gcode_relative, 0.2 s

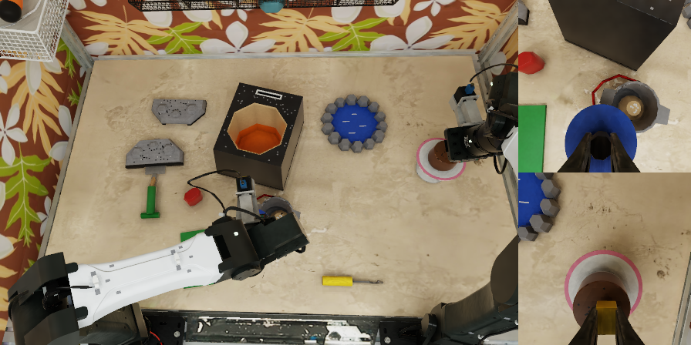R 388 -378 124, 34 1 -94, 12 -99 3, 17. L 215 59 118, 55 4 -83, 12 -99 4, 20. Camera 3 0 866, 40 6 -91, 3 -100 -5

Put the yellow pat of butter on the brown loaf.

T1 G91 G1 X-0.4 Y0.2 Z-0.6 A-0.1 B-0.1 C0.1 S0.0
T2 G91 G1 X0.0 Y0.0 Z0.0 A0.0 B0.0 C0.0 S0.0
